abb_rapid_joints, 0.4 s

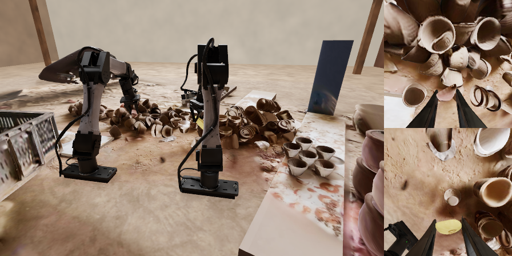R joints 11 98 83 -72 -11 -50, 312 -140 146, 3 20 -98, 88 -47 -7, 42. L joints 3 118 102 -63 6 -12, 443 241 113, 20 -9 -98, 25 -96 14, 29. Camera -603 -283 489, 91 17 -39, 18 -98 0
T_ROB_R: MoveAbsJ [10.5,98.3,83.1,-71.5,-10.7,-50.4], vmax, fine, tool0;
T_ROB_R: g_MoveTo 42.2;
T_ROB_L: MoveAbsJ [3.4,118.1,101.8,-62.9,6.5,-12.3], vmax, fine, tool0;
T_ROB_L: g_MoveTo 29.1;

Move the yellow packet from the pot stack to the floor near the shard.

T_ROB_R: MoveAbsJ [27.6,99.9,74.4,-70.5,-5.7,6.8], vmax, fine, tool0;
T_ROB_R: g_MoveTo 36.2;
T_ROB_L: MoveAbsJ [-4.4,100.9,80.4,-62.8,8.1,-8.7], vmax, fine, tool0;
T_ROB_L: g_MoveTo 23.2;
